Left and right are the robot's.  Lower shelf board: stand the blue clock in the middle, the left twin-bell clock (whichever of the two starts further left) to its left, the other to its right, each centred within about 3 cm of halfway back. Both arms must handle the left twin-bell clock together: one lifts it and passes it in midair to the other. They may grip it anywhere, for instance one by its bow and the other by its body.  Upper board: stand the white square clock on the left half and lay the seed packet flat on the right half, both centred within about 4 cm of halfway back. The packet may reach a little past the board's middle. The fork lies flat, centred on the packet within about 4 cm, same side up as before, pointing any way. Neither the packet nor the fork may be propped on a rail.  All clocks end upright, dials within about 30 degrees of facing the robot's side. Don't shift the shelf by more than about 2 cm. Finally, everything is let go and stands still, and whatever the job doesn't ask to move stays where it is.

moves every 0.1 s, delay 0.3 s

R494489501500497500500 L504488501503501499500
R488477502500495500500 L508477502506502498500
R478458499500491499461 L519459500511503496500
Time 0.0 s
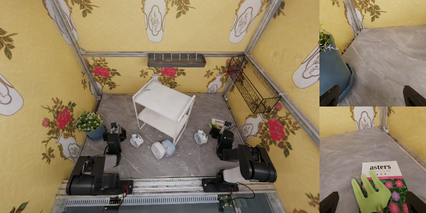C551 R608703371525536590595508471092 L426699365469529591594520526093

R469446498499489499461 L531447499514504494500
R467454493496489499472 L537457496513505494500
R470470488491491499491 L537473493510503495500
R474485485487493499495 L534490490506502496500
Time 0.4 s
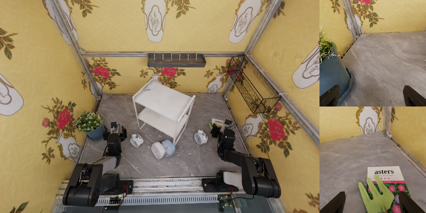C551 R604693371521532593597508476063 L430692364472523593596517524093

R484497488488496499500 L521497492504499498500
R484489488491496499500 L519497490505499498500
R483482488493496498500 L523497488506500497500
R476470487495494498500 L533495486508504497500
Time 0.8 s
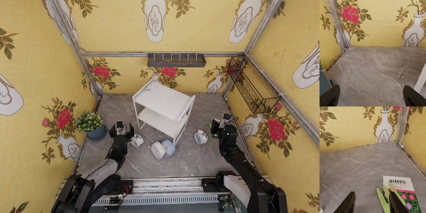C551 R593678369509532594599508488045 L445682363483513598598510516093

R483471490498496499500 L523494490507502497500
R485474489497497499500 L520492488507502496500
R484476487495497499500 L524490485508503496500
R477469486496495499500 L533491480508506497500
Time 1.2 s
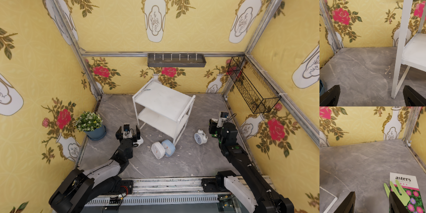C551 R586671365502536593600507495045 L456683359489510599599510510093

R484471489498497499500 L523494485506504498500
R486473488498497499500 L519492484506504497500
R485476487496497499500 L520490480506505496500
R478469486496495499500 L529491474506508497500
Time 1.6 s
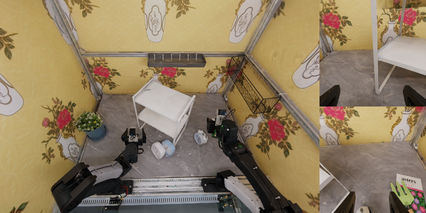C551 R578663362495539592600506503045 L467683354498505600600508501093

R484474490498497499500 L520493481504505498500
R486476489497498499500 L517494480504504499500
R485478488496497498500 L517492477504505498500
R479471486496495498500 L525492470503509498500
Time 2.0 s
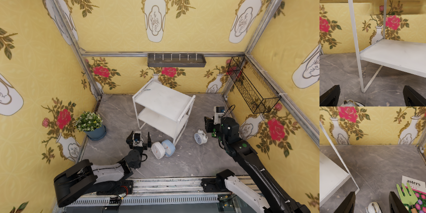C551 R571653358488540591599505510045 L477681347509500600599506491093

R486474489498497499500 L516494479503506499500
R487476488498498499500 L514492479502505498500
R485478488497498498500 L516489476502505498500
R478471486498496499500 L524487469502508498500
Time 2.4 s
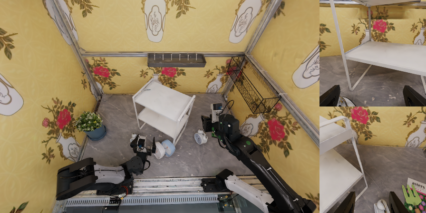C551 R563645354482542589598504518045 L485679339519497598598505481093

R484475490499497499500 L519486476502506497500
R485477489498498499500 L517485476502505497500
R482478488497497498500 L518486473502506497500
R475471486498495498500 L522486466501508498500
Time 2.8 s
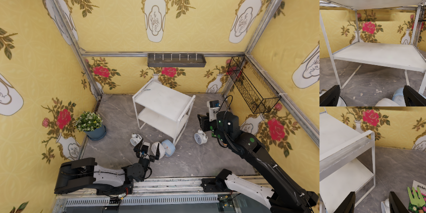C551 R555637350475544586597504526045 L492677330529496596596504471093

R485477490 L516488476501505498500
R484483491499498498500 L515487475500505498500
R479486490498498497500 L515489473500506499500
R469481489498495497500 L520488465500509499500
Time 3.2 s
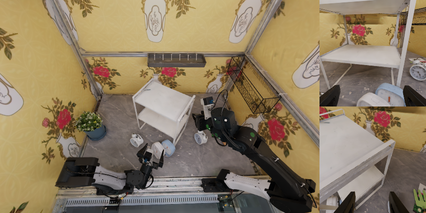C551 R546630347469547583594503534045 L499674320538494592592503462093

R478484492499497498500 L515491474501506500500
R480490493499498497500 L512492480501504500500
R476494492499498497500 L509492483500503500500
R465492491499496497500 L511490480500504499500
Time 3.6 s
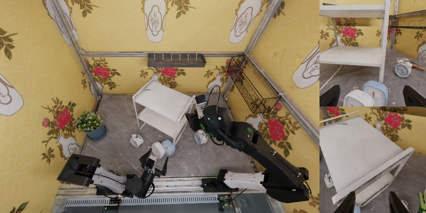C551 R536625343464549579591502541045 L504671310547493588588502453093

R474494495499498497500 L509491484500503499500
R475497496499498497500 L505496492
R474499495499497497500 L502498498
R465499492499495497500 L501498499500500500500
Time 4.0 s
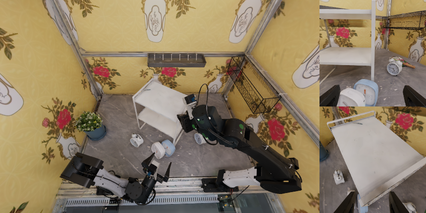C551 R525624340460552575588500547045 L508670304552493585586502448093

R472500494499497497500 L502498499
R472504495499497498500 L502498499
R471507495499496498500 L502498499
R465508494498494498500 L502498499
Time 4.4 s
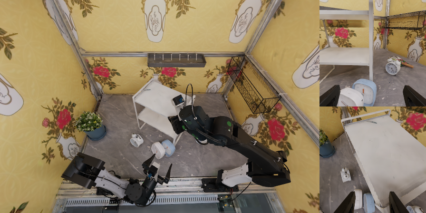C551 R514624338457555571585498553045 L508670303552493585586502448093

R468506495499495499500 L502498499
R469512496498495499500 L501498499
R470517496498494499500 L501498499
R466521497497493499500 L501498499
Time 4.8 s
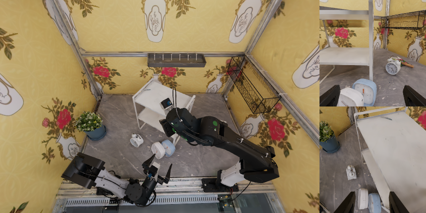C551 R504628336455559567581495558045 L508670303552493585586502448093

R469520498497494499500 L501499499
R471528500497493498500
R473533502497493498500 L501499499
R472537503496493498500 L501498499
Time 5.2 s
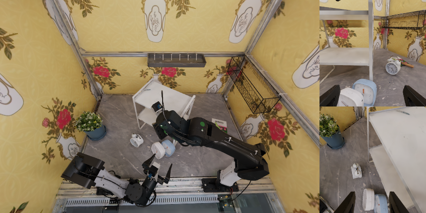C551 R496634334453562563578496562045 L508669303552493585586503448093

R474529504497494499500 L501499499
R475530507497494499500 L501499499
R478532509497494499500
R478538511497493499500
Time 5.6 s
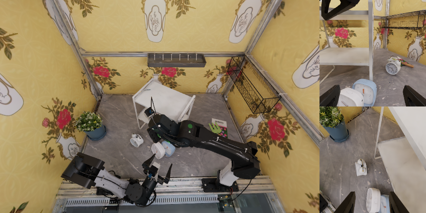C551 R489645334452567557574496567045 L508669303552493585586503448093

R480533509497494499500
R480534509497494499500 L501499499
R479533510497493500500
R479539511497493500500
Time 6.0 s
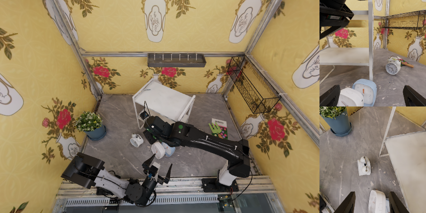C551 R484656336451571551570497571045 L508669303552493585586503448093

R483533510498494500500
R483534509498494500500
R482532509498493501500
R481533511497493501500
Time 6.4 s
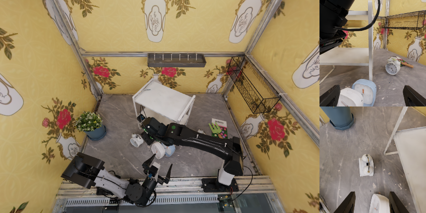C551 R479667338451574545567499575045 L508669303552493585586502448093

R484532510497494500500
R486528509498495500500
R489523506499495500500
R490519506499495500500
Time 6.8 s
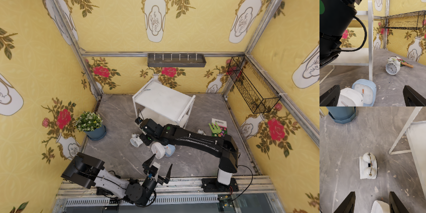C551 R475677341449576540563501578045 L508669303552493585585502448093

R492518506499496500500
R493517506499497500500
R495513504
R496507503
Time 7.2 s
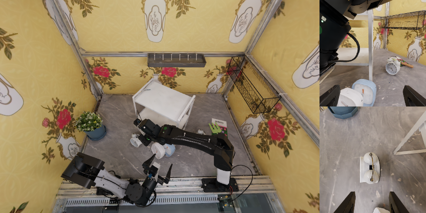C551 R473684342448577536560503580045 L508669303552493585585502448093

R497501503501499500500
R498498503
R498495503502500501500
R498495503
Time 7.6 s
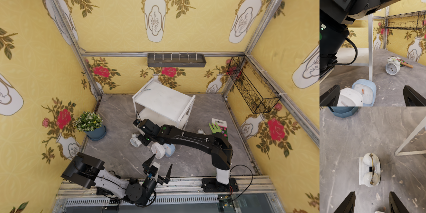C551 R472686343447577535559504581045 L508669303552493585586502448093

R497496503
R497496502
R497496502
R497496502
R497496503
R497496502
R497496502
R498496502
R498496502
R498496502
R498496502
R498496502
R491502507501498501500
R484509512501496501500
R479516516500495501500
R479523517500496500500
R482524513499497500500
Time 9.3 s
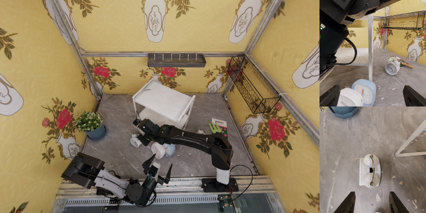C551 R471685343446577535558503581045 L508669303552493585585502448093

R483519510
R486512507
R488509507
R490508507
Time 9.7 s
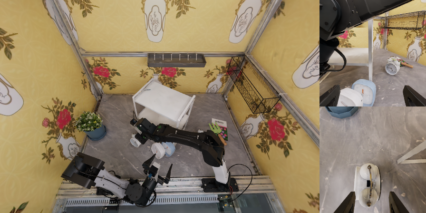C551 R466692348446577534556502583045 L508669303552493585585502448093

R490509507
R492508506
R493508506
R494507506
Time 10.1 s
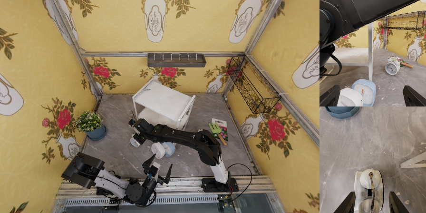C551 R463695349445577534555503583045 L508669303552493585585502448093

R496504504
R500501502
hold
hold
